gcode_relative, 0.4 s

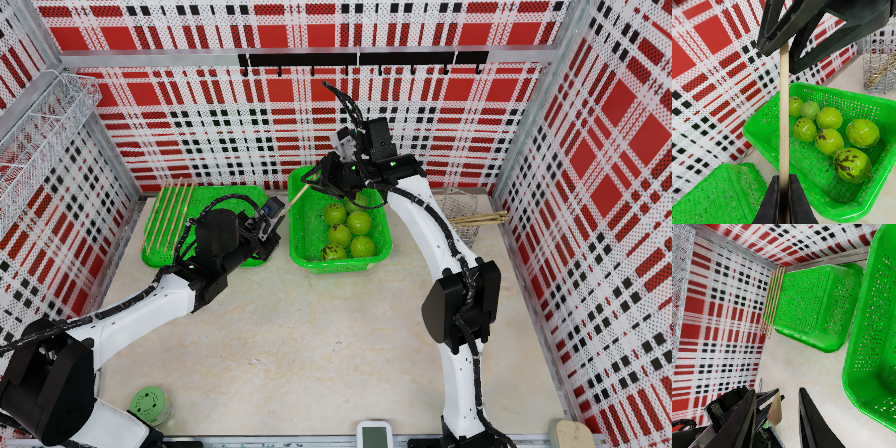R 480 -14 318, 34 81 -47, 22 -56 -80, 30. L 425 60 262, 82 -51 -25, -56 -73 -39, 6. Camera -125 -70 903, 64 0 -77, -1 -100 -1

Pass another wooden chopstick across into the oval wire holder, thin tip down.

T1 G91 G1 X-0.2 Y-0.1 Z0.1 A0.2 B0.2 C0.0 S26.2
T2 G91 G1 X0.0 Y0.0 Z0.0 A0.0 B0.0 C0.0 S0.0
